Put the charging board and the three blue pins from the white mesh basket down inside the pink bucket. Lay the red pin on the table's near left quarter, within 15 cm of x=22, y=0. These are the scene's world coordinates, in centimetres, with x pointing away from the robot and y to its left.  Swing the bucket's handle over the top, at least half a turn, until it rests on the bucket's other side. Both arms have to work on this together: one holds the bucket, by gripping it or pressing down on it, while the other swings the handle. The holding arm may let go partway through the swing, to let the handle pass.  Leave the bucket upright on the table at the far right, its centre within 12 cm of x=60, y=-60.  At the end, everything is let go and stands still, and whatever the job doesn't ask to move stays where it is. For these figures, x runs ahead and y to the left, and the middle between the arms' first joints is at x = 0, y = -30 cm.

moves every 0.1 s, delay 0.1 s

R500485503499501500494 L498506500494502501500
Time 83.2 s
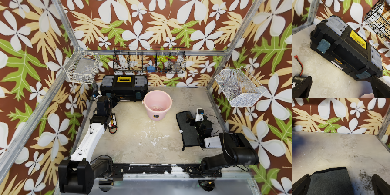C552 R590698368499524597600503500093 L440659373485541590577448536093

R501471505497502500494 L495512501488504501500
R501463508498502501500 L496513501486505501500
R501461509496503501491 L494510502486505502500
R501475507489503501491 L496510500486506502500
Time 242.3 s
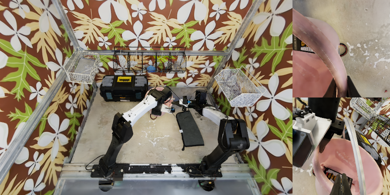C552 R543671374404517520510452587000 L517682359505596528482529406015

R511476503507498504518 L483496490490500504490
R509475505504498505518 L479495491489499505490
R509475506502498505512 L476496489489499506490
R508475508500498506511 L473496489488498507490
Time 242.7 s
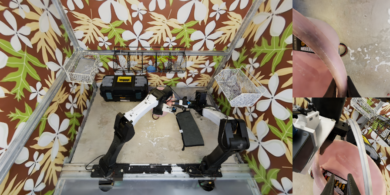C552 R543671374404517521510451586017 L519682360508596525480527406015

R508477510498499507511 L472497488487498507490
R508480509498498506506 L474497487488498507490
R508482509498498506500 L474498485488498507490
R508480508500498506500 L474499484488498508490
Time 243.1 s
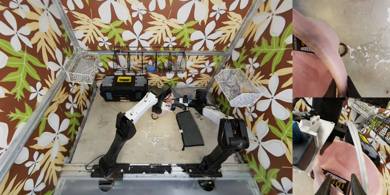C552 R543670376404517521512455588028 L518682362508597522481523405015

R508481505500497505500 L475499483489498508490
R507481504502497505500 L475499483490498507490
R507481504503497505500 L475499483490498507490
R507482503503497505500 L475499482490498507490
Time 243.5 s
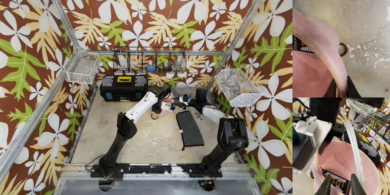C552 R543669377404517522513458590028 L517681362507598520480521404015

R507483502504497504500 L475499482490498507490
R506484501504496504500 L477500482491498508490
R503487499504496503500 L478500482492499508490
R500493498502497502500 L480500482492499508490
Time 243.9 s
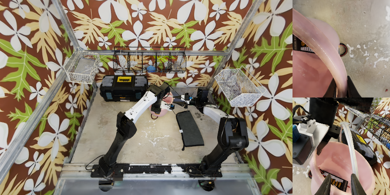C552 R545666378403514521514456589028 L516681362508598519481520404015

R500498498 L483500483493499507490
L483500483493499507490
L486501485494499506490
L488501487495499505490
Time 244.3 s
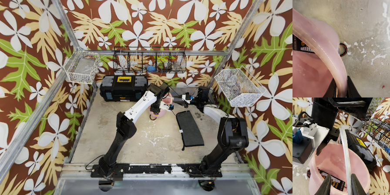C552 R545664378403512519512455589028 L514681361505598516481517403015

L491501490496500504490
L494501492496500503490
L496501494497500502490
L496501495497500502490
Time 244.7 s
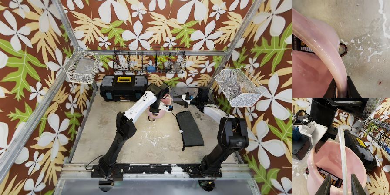C552 R545664378403512519512455589028 L513681359503599514481515403015

L497501495
L496501495
L497501497
L499502499
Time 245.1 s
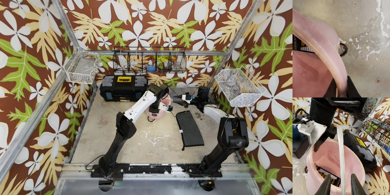C552 R545664378403512519512455589028 L512680358502599513480513403015

L499502499
L500502500
L501503501
L501502501
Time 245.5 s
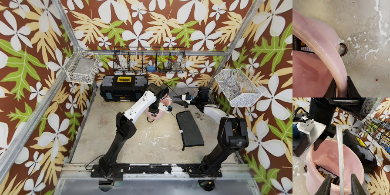C552 R545665378403512519512456589028 L511680358501599512480512403015

L501502501
R496500501 L501502501
R493500502500500499500 L501502501
R490500502 L501502501
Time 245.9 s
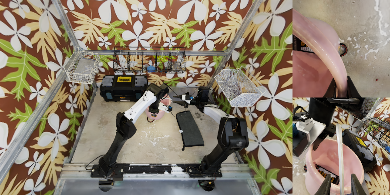C552 R545665378403512520513456589028 L511680358501599512480512403015

R491499502 L501502501
R489500500 L501502501
R487499500 L501502500
R488498500 L501502500
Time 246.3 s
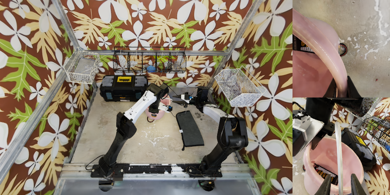C552 R544665379403513521513456589028 L511680358501599512480512403015

R490498500 L501502500
R493498500 L501502501
R494499499 L501502501
R494498499 L501502500
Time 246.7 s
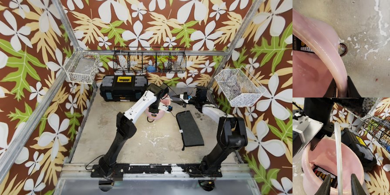C552 R543665379403513521513456589028 L511680358501599512480512403015

R494498498501498500495 L501502501
R495499498500498500495 L501502501
R497499499500499500495 L501502501
R499500499500499500495 L501502501
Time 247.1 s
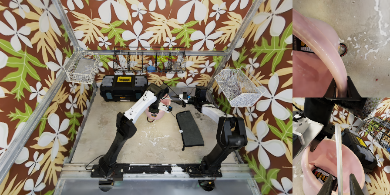C552 R541665379403513520512455589023 L511680358501599512480512403015

R500500499500499500495 L501502501
R500500499500499500495 L501502501
R500500499500499500495 L501502501
R500500499500499500495 L501502501
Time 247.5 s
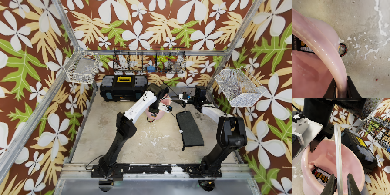C552 R541665379403513520512455589016 L511680358501599512480512403015

R500500499500499500495
R500500499500500500495
R500500499500500500495
R500500499501500501495
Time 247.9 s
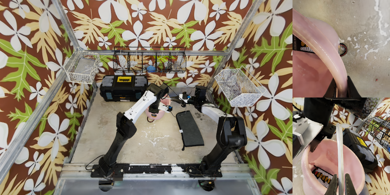C552 R541665379403514520512456589009 L511680358501599512480512403015

R500500499501500500495
R500500499501500500495
R500500499501500500495
R500500499501500500508
hold
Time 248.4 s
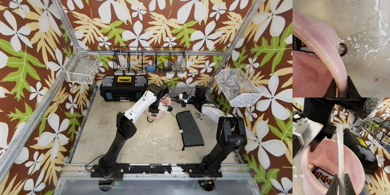C552 R541665379403514520512456589008 L511680358501599512480512403015

hold
hold
hold
hold
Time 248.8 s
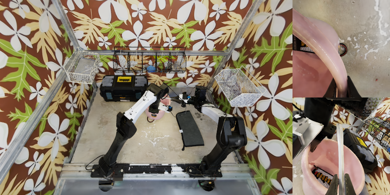C552 R541665379403513520512455589008 L511680358501599512480512403015

hold
R500499501498500501500 L501501501501500499514
R500498501497500501500 L501501501501500499506
R500498503495500501500 L502498501502500498521
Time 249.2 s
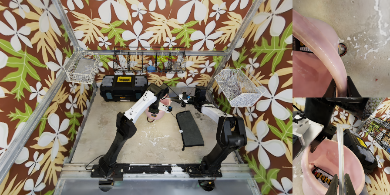C552 R541665379403513519511455588008 L511682357499599510480510402020

R501498504493500501500 L505486505506500494513
R501498504493500501500 L505472504509500492509
R501498504493500501500 L506458504513500488500
R501499503495500501500 L507443505516500485500
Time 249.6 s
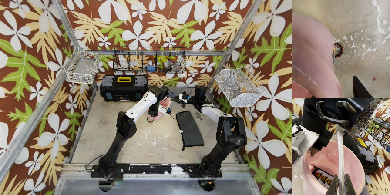C552 R541665379403513519511456589008 L510685356496600507480506402036

R501499502497500501500 L507435504518501484500
R501500501500500500500 L496442492514500487500
R501501499503500499500 L485453480510500491500
R500504495509500498500 L471459466507500494500
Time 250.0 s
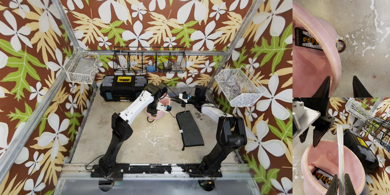C552 R541665379403513519512457590008 L507675354503599514481514403036

R500506491515501497500 L464459461506500494500
R500510487522502495500 L459461466507498493500
R501512485527503494500 L456464473507496492500
R500515485531505492514 L461471485508489491500
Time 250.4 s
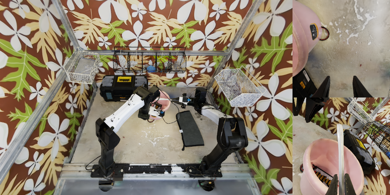C552 R541666377403512520510445583008 L493668340501599512481512402036

R500518486534506491500 L469477493509483490500
R499518488538507490496 L475482499510478489500
R499513491543507489495 L477483503511475488500
R500510495545508488496 L475482508512473487500
